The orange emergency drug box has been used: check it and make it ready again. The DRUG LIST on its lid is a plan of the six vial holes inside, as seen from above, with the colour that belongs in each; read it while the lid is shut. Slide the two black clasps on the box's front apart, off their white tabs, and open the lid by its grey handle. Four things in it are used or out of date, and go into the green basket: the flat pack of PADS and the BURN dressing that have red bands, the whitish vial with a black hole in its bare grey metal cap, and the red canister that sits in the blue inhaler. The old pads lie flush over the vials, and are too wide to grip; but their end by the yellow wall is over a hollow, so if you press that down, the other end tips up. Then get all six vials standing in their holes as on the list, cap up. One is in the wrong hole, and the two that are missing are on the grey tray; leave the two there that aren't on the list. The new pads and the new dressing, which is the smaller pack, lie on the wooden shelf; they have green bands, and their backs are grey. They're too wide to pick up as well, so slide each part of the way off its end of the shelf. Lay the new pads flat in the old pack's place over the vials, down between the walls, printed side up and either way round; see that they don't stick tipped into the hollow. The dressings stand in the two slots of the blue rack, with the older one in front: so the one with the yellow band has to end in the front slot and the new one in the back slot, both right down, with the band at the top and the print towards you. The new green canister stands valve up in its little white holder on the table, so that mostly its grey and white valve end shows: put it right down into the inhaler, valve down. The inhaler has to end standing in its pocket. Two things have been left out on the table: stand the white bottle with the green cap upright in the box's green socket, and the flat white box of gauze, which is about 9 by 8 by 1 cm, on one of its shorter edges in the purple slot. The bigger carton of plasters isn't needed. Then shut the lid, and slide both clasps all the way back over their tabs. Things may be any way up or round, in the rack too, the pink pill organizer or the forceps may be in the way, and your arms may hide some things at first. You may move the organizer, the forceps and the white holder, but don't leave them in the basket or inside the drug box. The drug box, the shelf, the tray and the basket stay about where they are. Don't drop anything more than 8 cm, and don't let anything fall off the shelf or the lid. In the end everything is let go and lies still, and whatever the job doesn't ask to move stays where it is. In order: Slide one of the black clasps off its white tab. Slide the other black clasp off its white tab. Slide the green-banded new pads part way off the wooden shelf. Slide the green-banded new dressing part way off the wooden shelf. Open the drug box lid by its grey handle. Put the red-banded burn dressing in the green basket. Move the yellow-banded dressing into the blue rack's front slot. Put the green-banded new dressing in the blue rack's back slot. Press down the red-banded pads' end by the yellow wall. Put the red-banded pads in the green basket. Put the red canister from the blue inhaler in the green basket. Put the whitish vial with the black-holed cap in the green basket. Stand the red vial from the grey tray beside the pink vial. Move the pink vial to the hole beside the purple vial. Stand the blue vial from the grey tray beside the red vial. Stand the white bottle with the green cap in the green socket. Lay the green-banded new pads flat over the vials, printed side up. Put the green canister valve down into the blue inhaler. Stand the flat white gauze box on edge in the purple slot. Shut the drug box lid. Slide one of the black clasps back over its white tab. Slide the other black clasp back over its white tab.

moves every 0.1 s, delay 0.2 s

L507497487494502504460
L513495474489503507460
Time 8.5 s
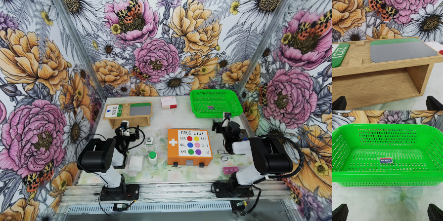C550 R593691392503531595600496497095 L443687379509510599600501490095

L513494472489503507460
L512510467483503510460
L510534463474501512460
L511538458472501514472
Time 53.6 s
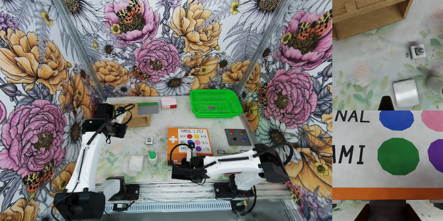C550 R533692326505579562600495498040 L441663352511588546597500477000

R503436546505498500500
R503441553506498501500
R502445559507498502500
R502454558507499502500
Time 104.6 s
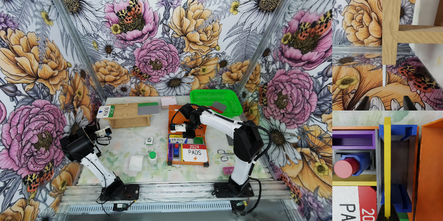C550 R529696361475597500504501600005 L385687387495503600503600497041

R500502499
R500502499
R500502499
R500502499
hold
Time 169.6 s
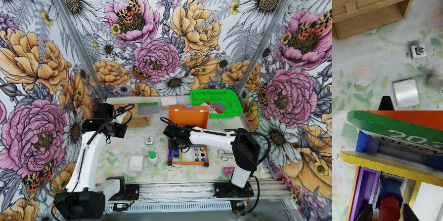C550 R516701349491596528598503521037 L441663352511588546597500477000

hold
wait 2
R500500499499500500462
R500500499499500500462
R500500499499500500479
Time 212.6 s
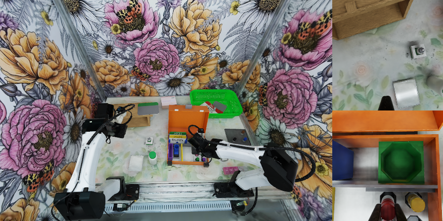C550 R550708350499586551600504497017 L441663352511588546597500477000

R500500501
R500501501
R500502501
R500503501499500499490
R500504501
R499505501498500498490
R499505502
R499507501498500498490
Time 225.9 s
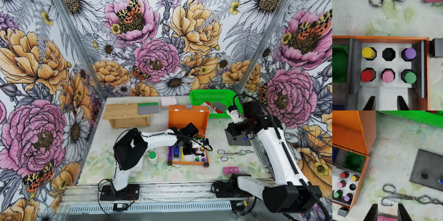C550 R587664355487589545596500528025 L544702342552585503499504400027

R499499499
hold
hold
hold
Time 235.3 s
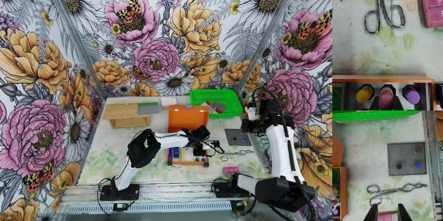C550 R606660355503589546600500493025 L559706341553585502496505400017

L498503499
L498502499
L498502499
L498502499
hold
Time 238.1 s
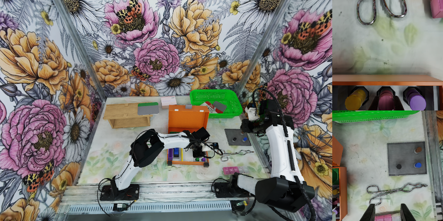C550 R607664355504589545599501490039 L558712340550587500495502400026

R527519516511520497500 L490478501500500500500
R525516514511518497500 L489475501
R527517516511520496500 L484465502501498498500
R530517518512521495500 L479458504502496497500
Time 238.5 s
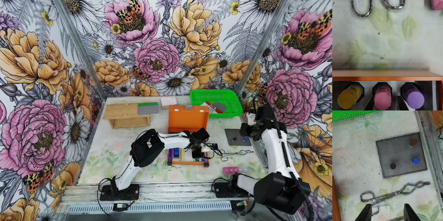C550 R613676356511589545596502473039 L556713339547588498496500400025

R527514517512519496500 L480459507503495496500
R527515515511519496500 L472463509503491496500
R527516516510519496500 L464470511502486497500
R527520515509519497500 L456474511502482498500
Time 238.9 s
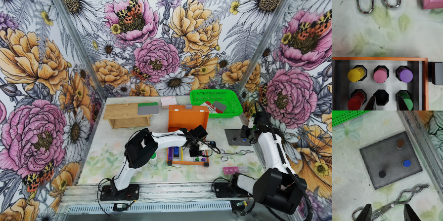C550 R619683359520586547590502457039 L551704339548588500498501400025

R528521515509519497500 L456471514503481497500
R528517516511519496500 L457470515504481497500
R528515518512519496500 L458471514504481497500
R522507516511515496500 L468477512504485498500
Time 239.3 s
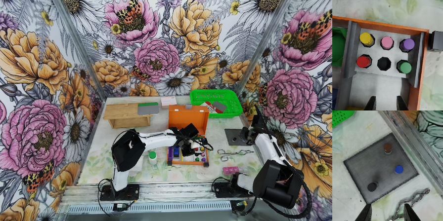C550 R625693361529584546582503443039 L536700340546589505514499401025

R519508514508510496500 L466480510503485499500
R515510511505506497500 L462481510502485499500
R514517509503504498500 L453480510502483500500
R510514506502503498500 L463481509503486499500
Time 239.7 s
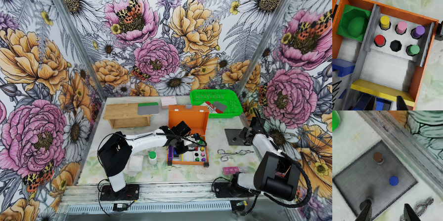C550 R629698364534581547576505435039 L526695342545589512527499404025

R507507504502502498500 L464480508503486499500
R504499503502501498500 L461483506502485500500
R503499501 L453483507502483501500
R503500500 L463484507502486500500
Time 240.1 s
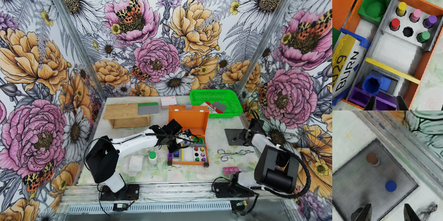C550 R631702365535582545575505434039 L515691343543589517540498408025

R503499500 L463484506502486500500
R503499501 L460485505502485501500
R503498502 L451484505502483501500
R503498502 L462486504502487501500
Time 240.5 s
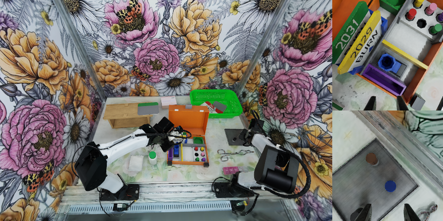C550 R631703364535582545575505434039 L505687344540589522552498414025

R503498502 L462486504502486501500
R502499501 L460487504501486501500
R502499500 L453485505502483501500
L464487503502487501500
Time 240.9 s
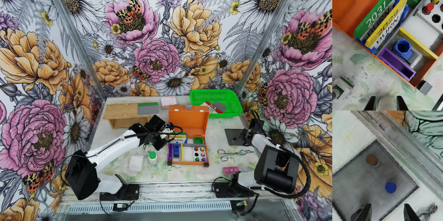C550 R631702365535582546575505434039 L494683346536589527563498422025

L464487501502488501500
L461488502502487501500
L453483505503484501500
L452480505503483500500
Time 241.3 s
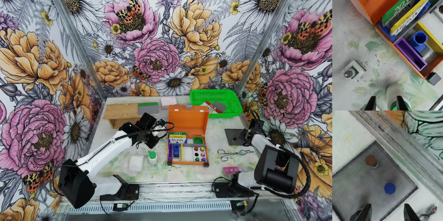C550 R631702365536581546574505433039 L482679347532590531573498432025

L453480504503484501500
L454478505503484501500
L469480504504490500500
L469479504505490500500
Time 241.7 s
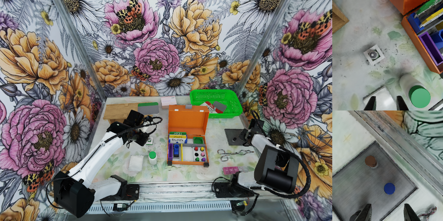C550 R631702365536581546574505433039 L468675349525590536585498447025

L466480503505490500500
L461477505505488500500
L470478504505491501500
L476480502505493501500
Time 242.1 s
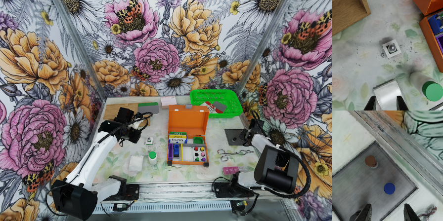C550 R631702365536581546574505433039 L456671350519590539592498460025

L479484501504494501500
L477485501504494501500
L480485502505495501500
L484486502505497501500
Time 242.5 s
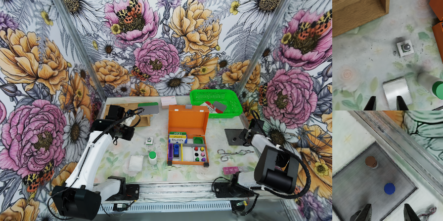C550 R632702365536581546574505433039 L449668351515590541595498469025

L487488502505497501500
L489488502505498501500
L489488502504498501500
L489488502504498501500
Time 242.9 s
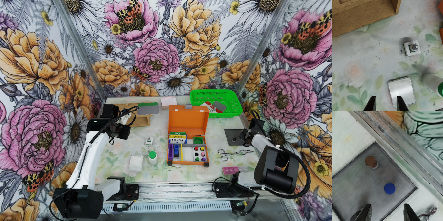C550 R632702365536581546574505433039 L445667351513590542596498474025

L489488503504498501500
L492490502504499501500
L495491501504500501500
L497492501504500501500
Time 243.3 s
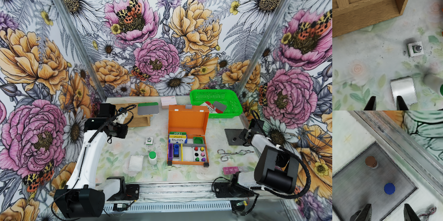C550 R631702365536581546574505433039 L442665352512590543597498477025

L497492501504500502500
L497492502505500502500
L497492502505500502500
L497492502505500502500
L497493502504500501500
L497494502503500501500
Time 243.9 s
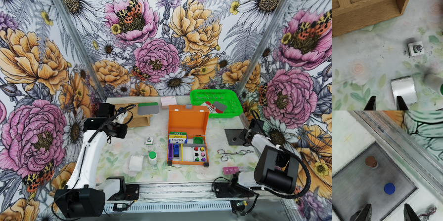C550 R631702365536581546574505433039 L442665351512589543597498476025

L498497503
L499499502
hold
hold
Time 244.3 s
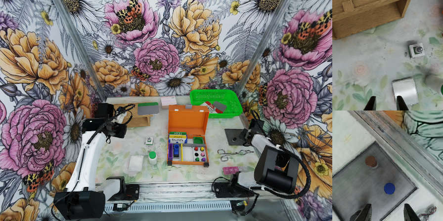C550 R631702365536581546574505433039 L442663352512588545597500476025

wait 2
R501503501498501501500
R502505502497501501500
R502506503497501501500
R504507505497501501500
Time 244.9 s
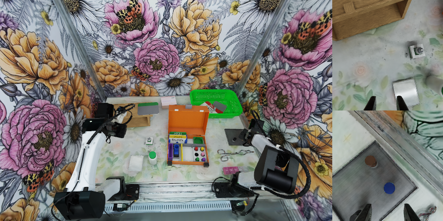C550 R631703364536582545574505433039 L442663352512588546597500476025

R505506507497501501500
R506504508
R507504509498501500500
R507504508498501500500
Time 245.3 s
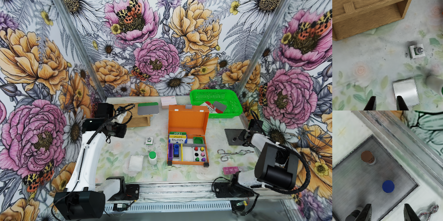C550 R631706364534584542574504433039 L442663352511588546597500476025

R507503509498501500500
R507504509498501500500
R507504509498501500500
R507505508
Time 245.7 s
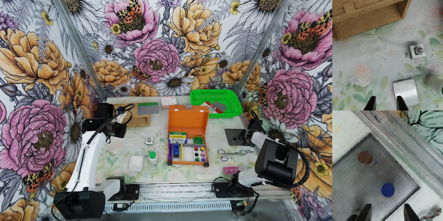C550 R632708365534585540573503432039 L442663352511588546597500476025

R507505508498501500500
R508505508498501500500
R508504509
R507504509498500500500
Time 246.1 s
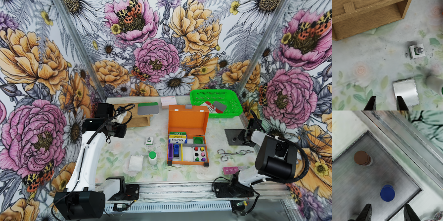C550 R633710365533587537573502432039 L442663352511588546597500476025

R507505509498500500500
R507504510
R506503507
R505501506
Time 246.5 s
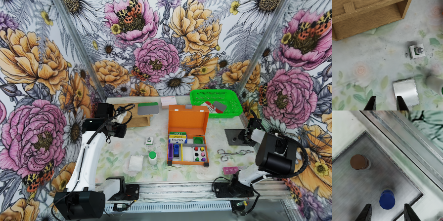C550 R634712366532588535573501431039 L442663352511588546597500476025

R504499507
R504499507
R504499507
R503500506
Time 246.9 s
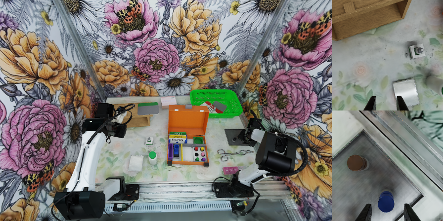C550 R634712366532588535572501431039 L442663352511588546597500476025

R502500504
R502500502
R501499501
hold
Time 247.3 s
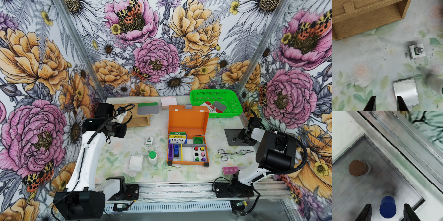C550 R635712368532588535572501431039 L442663352511588546597500476025

hold
hold
R500500500499500500460
R500500500499500500460
R500500500500500501482
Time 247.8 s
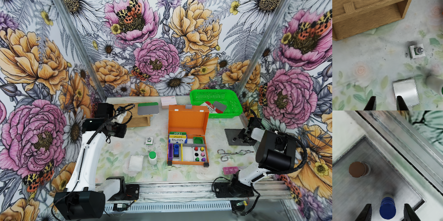C550 R635712368533588535573500431018 L442663352511588546597500476025

R499501499499500501483
R498502498499500501483
R499502498
R499501498
R499501499
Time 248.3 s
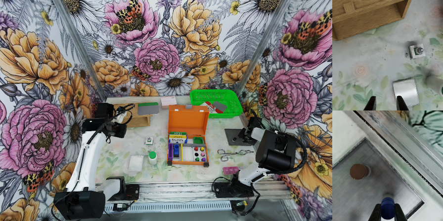C550 R635712368533588535573500431017 L442663352511588546597500476025

hold
hold
hold
hold
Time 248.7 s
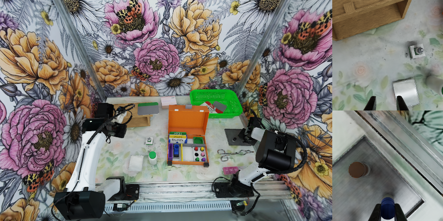C550 R635712368533588534573500431017 L442663352511588546597500476025

R498489498499500501490
R497479495498500502490
R490470492
R482465489500498501490
R469469485501496501490
R460477483501494502490
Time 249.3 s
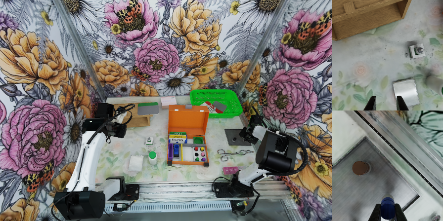C550 R634706366532589533573499431017 L442663352511588546597500476025

R458484481501494502490
R457492476500495503490
R457495475499495503490
R459495477499495502490
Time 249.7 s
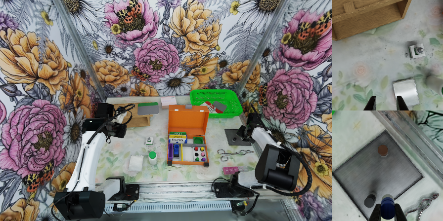C550 R622698363528588538578502438017 L442663352511588546597500476025

R460495477500495502490
R461495477500496501490
R463497477500496501490
R463497478501496501490
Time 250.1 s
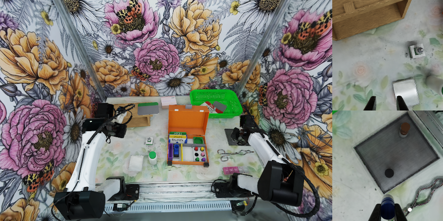C550 R608694359522588542584505446017 L442663352511588546597500476025

R463499478501496501490
R466499479501496500490
R466500481502496500490
R466501482502496500490
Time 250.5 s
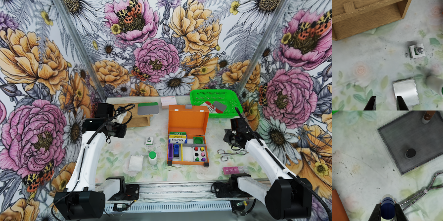C550 R594691354516587547589508455017 L442663352511588546597500476025

R466502483503495501490
R466502484503495501490
R466503485504495501490
R465504486504494501490
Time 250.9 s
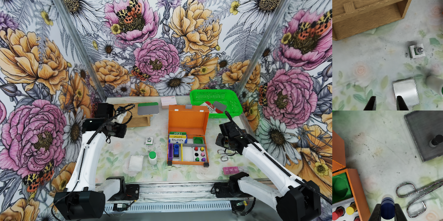C550 R580690350508586550594511466017 L442663352511588546597500476025

R465506487504493502490
R466507488504493502490
R465508490505493502490
R465510492505492502490
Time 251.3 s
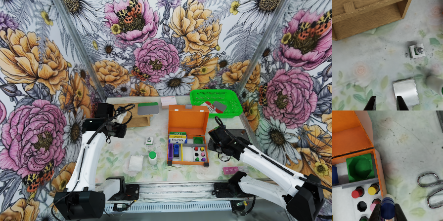C550 R566691345499585553597514480017 L442663352511588546597500476025

R470511495506493502490
R476510497506494502490
R480508499506496502490
R485506500505497502490
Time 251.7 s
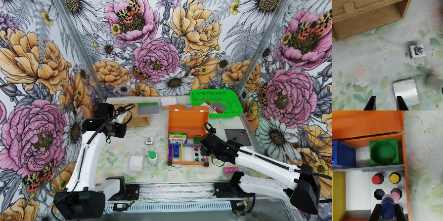C550 R555694342491584553599515493017 L442663352511588546597500476025

R491508501504499502490
R497510501503500501490
R499511501503501500490
R499511500
